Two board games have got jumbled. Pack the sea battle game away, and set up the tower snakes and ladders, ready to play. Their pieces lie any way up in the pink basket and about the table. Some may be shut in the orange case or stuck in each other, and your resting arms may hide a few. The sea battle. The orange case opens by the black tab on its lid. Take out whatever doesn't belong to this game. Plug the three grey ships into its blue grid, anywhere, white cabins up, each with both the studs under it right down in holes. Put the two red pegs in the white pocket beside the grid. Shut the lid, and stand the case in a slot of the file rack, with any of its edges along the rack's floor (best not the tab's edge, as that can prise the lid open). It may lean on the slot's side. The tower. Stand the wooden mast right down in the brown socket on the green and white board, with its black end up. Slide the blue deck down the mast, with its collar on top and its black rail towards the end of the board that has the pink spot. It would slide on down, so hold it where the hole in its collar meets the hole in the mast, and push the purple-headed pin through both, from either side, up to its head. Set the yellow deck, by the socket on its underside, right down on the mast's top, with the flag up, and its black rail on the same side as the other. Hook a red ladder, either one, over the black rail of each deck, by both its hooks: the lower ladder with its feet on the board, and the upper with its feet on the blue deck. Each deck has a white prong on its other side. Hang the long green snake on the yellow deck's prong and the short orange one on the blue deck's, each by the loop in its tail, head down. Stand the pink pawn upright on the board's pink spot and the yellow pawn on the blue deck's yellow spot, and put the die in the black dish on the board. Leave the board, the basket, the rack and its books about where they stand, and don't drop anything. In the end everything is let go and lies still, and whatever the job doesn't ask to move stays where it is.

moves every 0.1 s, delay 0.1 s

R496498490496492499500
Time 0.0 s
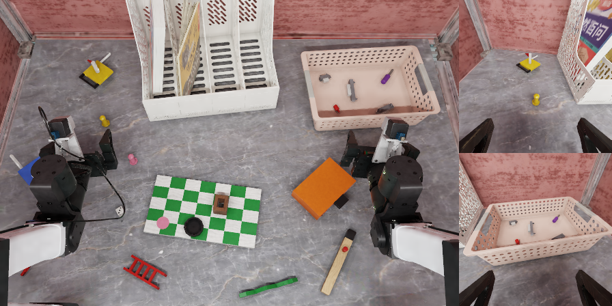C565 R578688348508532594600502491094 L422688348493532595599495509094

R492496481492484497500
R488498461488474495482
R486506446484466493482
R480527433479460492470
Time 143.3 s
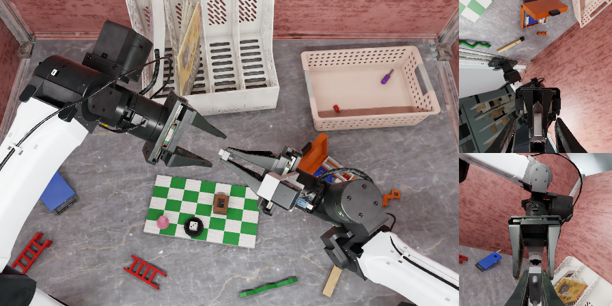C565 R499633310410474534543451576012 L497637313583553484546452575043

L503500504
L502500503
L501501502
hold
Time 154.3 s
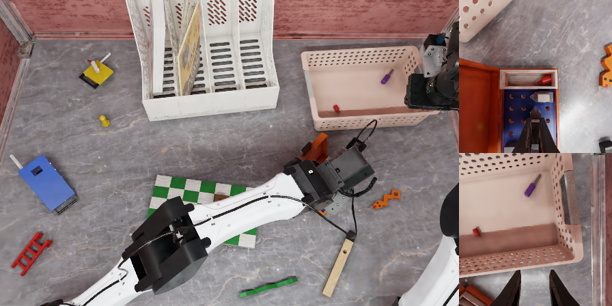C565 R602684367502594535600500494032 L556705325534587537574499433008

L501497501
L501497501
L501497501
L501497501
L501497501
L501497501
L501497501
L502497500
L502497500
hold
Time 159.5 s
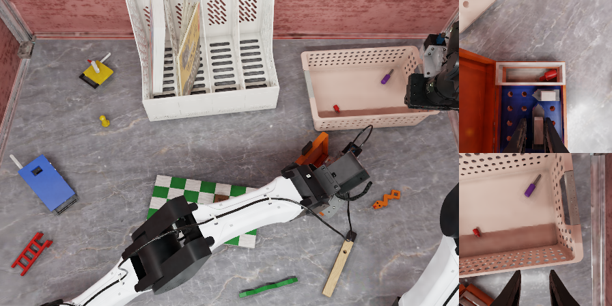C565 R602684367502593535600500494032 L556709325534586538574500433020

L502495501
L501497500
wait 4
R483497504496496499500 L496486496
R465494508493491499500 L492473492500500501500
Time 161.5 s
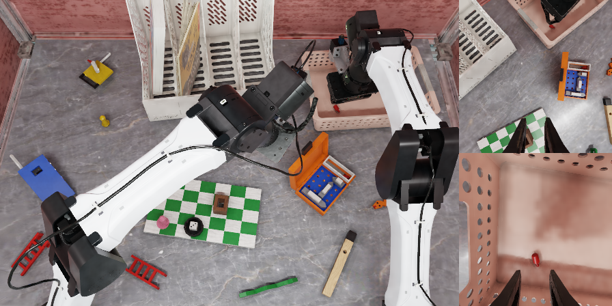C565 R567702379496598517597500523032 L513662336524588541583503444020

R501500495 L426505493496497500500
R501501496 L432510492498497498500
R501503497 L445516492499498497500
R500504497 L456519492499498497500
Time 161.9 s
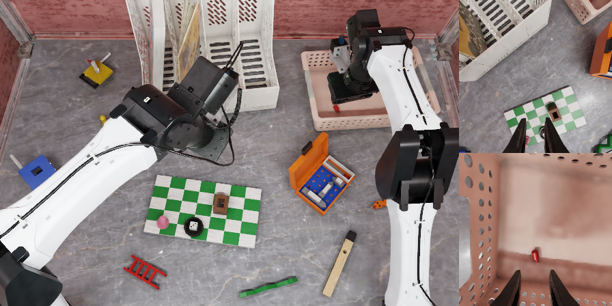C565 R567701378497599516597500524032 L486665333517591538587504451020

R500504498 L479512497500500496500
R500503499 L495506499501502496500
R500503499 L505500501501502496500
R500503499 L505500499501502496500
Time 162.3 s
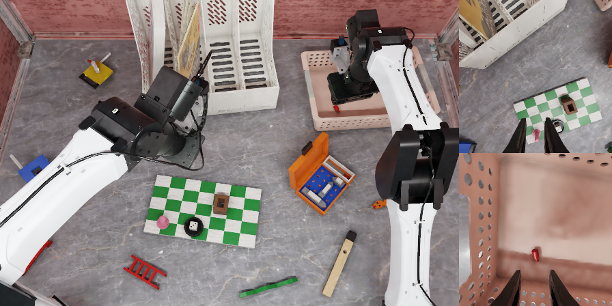C565 R567702378497599515597500524032 L480668333517591538588504452020

R500503499 L503501498500501497500
R500503499 L503501497500501497500
R500503499 L502501497
R500503499 L501499498
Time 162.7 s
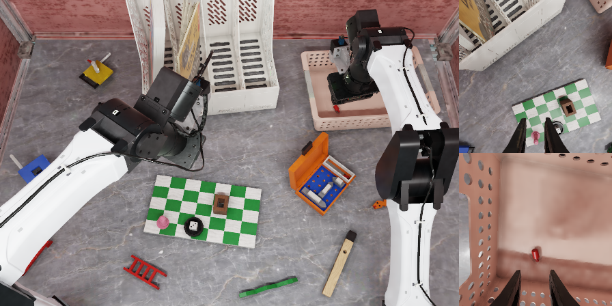C565 R567702378497599515597500524032 L481669333519590538587502451020

R500503500
hold
hold
hold
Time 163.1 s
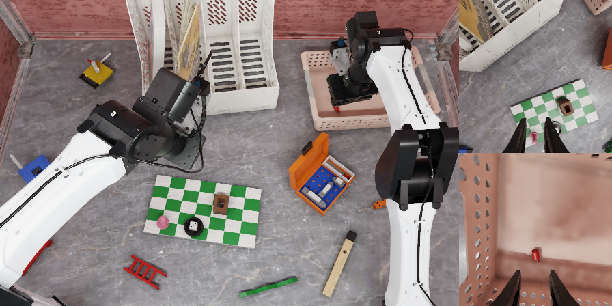C565 R567703378497599514597500524032 L481668332520590538587501451020

R500498501
R500498501
R500507502499498500500
R500515504498496499500
R499521505498496499500
R499522504498497499500
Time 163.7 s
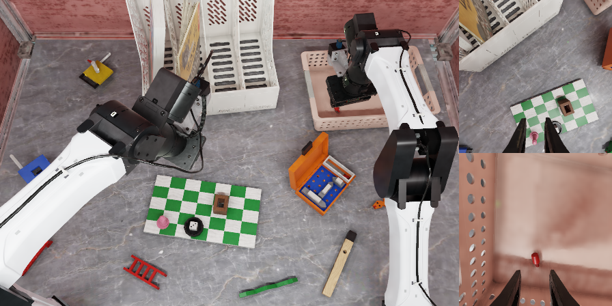C565 R567707378497599512597500526032 L481668332520590538587501451020

R499514503
R500507505
R500503505
R500504504
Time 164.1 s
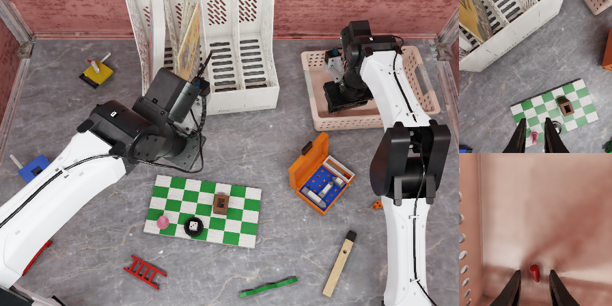C565 R568711378497599510596500527032 L481668332520590538587501451020

R500504502
R500504501
R500503501
R500502502
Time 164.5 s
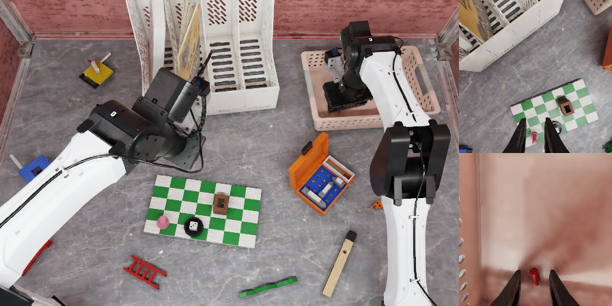C565 R568712379497599510596500527032 L481668332520590538587501451020

R500502502
R500502502
R500502502
R500502502
R500501502
R500501501
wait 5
R500503500500500500491
R500504500500500500491
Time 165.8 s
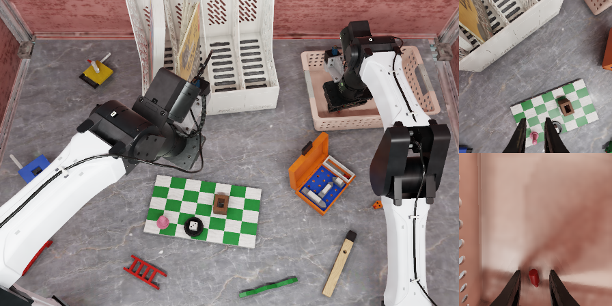C565 R567712379497599511596500527028 L481668332520590538587501451020

R501504499500500500473
R502504499499500500478
R503504499499500499492
R503504499499500499493
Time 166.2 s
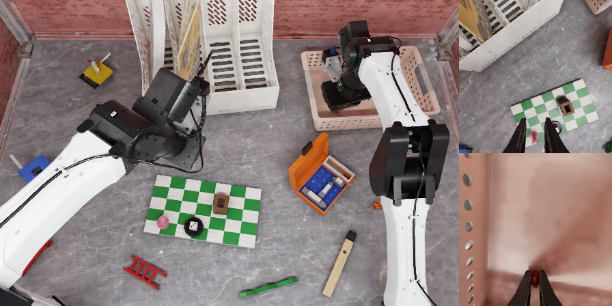C565 R566712379496599512596501528009 L481668332520590538587501451020

R503504499499500499493
R503504499
R503504499
R503504499
R503504499
R503504499
R503504499
R503503499
R502503499
R502503499
R503503499
R502503498
R502503499
R503503499
R503503499
R502489498501500499493
R501475498504500500493
R499455492504497500493
R498435486504494500493
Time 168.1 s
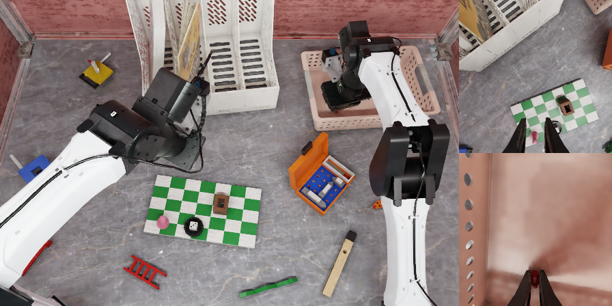C565 R566712379496599512596500529009 L481668332520590538587501451020

R494413474504489501493
R489392465505485502493
R486384455507481503493
R483390444506478503493
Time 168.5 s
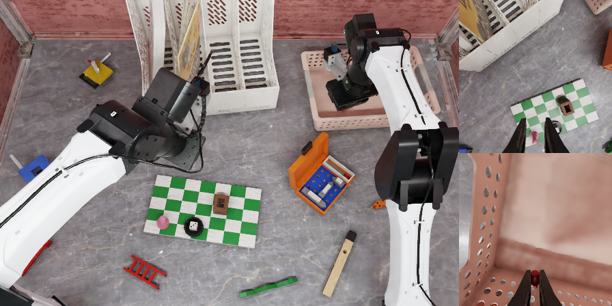C565 R567695372497599512592498539009 L481668332520590538587501451020

R481418430503475503493
R477444421500472503493
R475484426499472503493
R476510442502475505493
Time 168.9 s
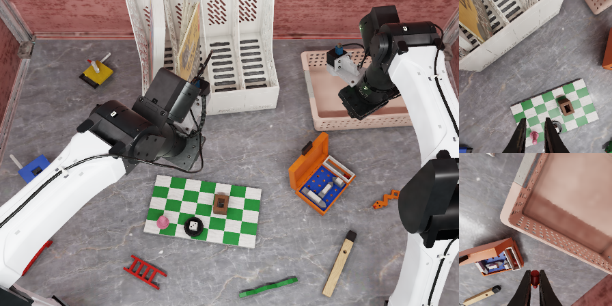C565 R565681349497600506580499560009 L481668332520590538587501451020

R480532463505480506493
R482541480507485506493
R483531497510490507493
R483519507512493507493
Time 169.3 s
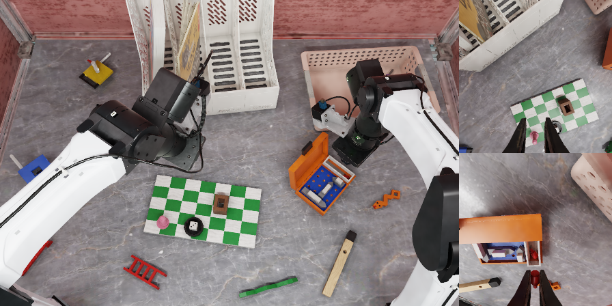C565 R564701334498600497570504571009 L481668332520590538587501451020

R483497514513495507493
R484487512511497507493
R484481508508497507493
R485481503506498507493
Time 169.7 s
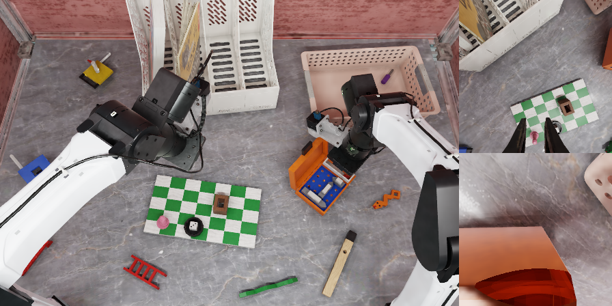C565 R564705338497600504568499573009 L481668332520590538587501451020

R486481500504498506493
R486481498503498506493
R488481498503499505493
R492483498503499504493
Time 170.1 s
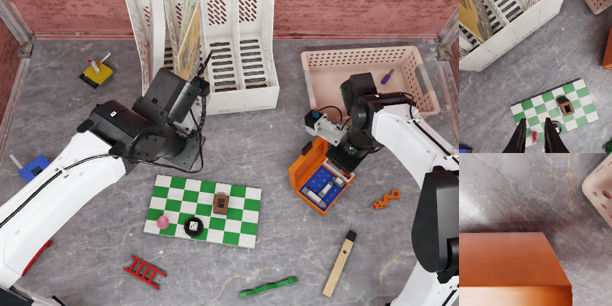C565 R561703338493600506567500574009 L481668332520590538587501451020

R496488498
R499496498
R500501498
R501502499
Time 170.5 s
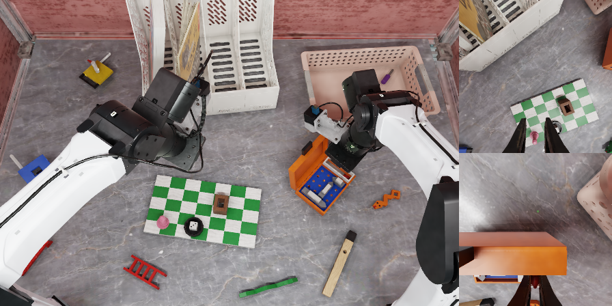C565 R560700338491599508567500575009 L481668332520590538587501451020

R501502500
R501502501
R501502501
R501502501
R501502501
R501502501
R501502501
R501502501
R500507502
R500513504
R500517503
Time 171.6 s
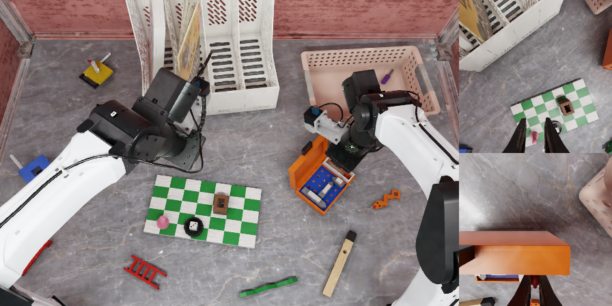C565 R560701338491599508567501575009 L481668332520590538587501451020

R500518502
R501513500
R500508501
R500505501
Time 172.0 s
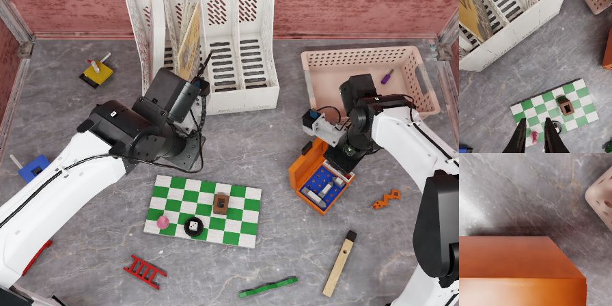C565 R560704338491599507567501575009 L481668332520590538587501451020

R500504501
R501505499
R501504499
R501504499
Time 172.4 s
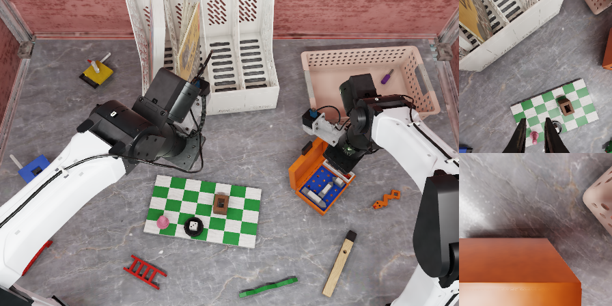C565 R560705338491599508567500575009 L481668332520590538587501451020

R501503500
hold
hold
hold
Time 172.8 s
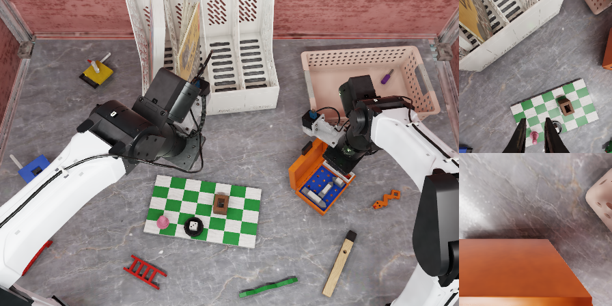C565 R560705338491599508567500575009 L481668332520590538587501451020

R500500500500500500514
R500500499500500500511
R500500500500500500508
R499500498
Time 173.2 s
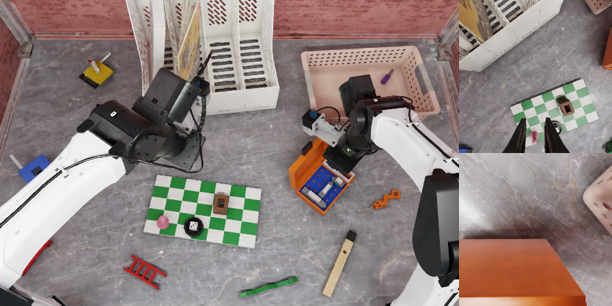C565 R560705339491599508567499575019 L481668332520590538587501451020

R499500498
R499500498
R499500498
R499500498
R499500498
R499500498
R499500498
R499500498
hold
R499500498
R499500498
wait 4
R503488495
R506477491
R515466487
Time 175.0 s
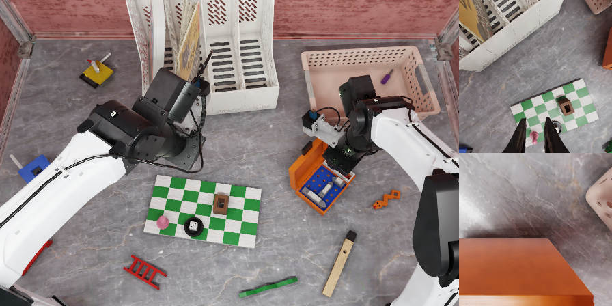C565 R560705336490599505567503575019 L481668332520590538587501451020

R521456488504499500500
R520462495506499499500
R515475500505499499500
R507488504503499498500
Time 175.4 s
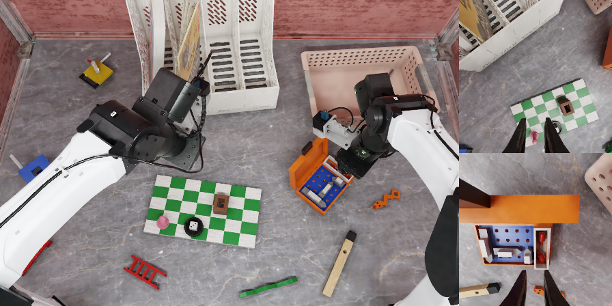C565 R564696332489599505567503575019 L481668332520590538587501451020

R505493506503499498500
R505492508504500498500
R505492510505500498500
R505492510505500499500
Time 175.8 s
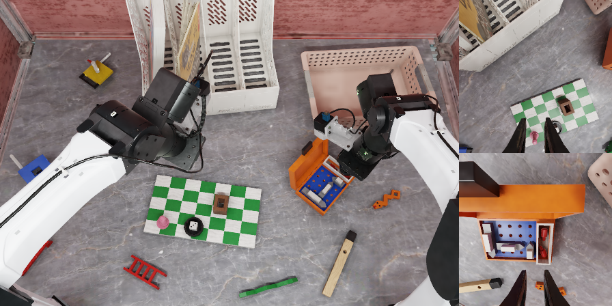C565 R564696331489599504566504575019 L481668332520590538587501451020

R505492510505500499500
R505493509504500499500
R503495506503500499500
R502497504
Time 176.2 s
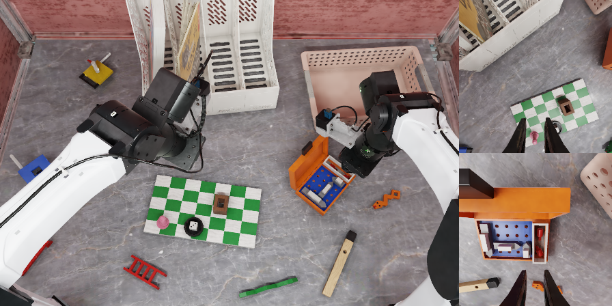C565 R565695333490599506566502575019 L481668332520590538587501451020

R501498502
R500498502
hold
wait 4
R507481497504507500500 L514496504500510497500
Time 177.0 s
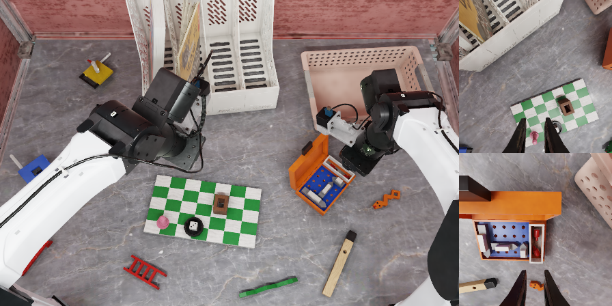C565 R565694334490599507566501575019 L481668332520590538587501451020

R514462493507514501500 L527491507500519494500
R527441488512523501500 L547494514502530490494
R536431483514529502500 L560499519503537488494
R543435480515534503500 L569510519505541486490
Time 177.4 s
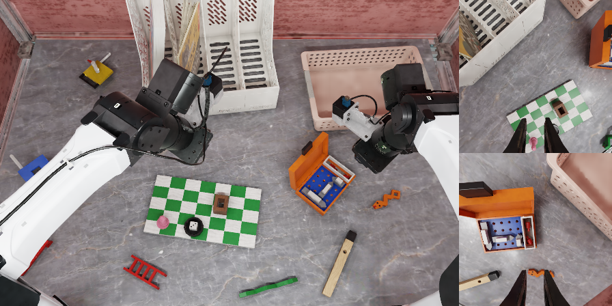C565 R572677332491597524578491562019 L491667335533588533575496434016

R546442478516537504500 L574514520507543484493
R541468479513535504500 L577517517510543482487
R534488482511532505500 L579516516513543479490
R519507489504521504500 L579518511514542478500
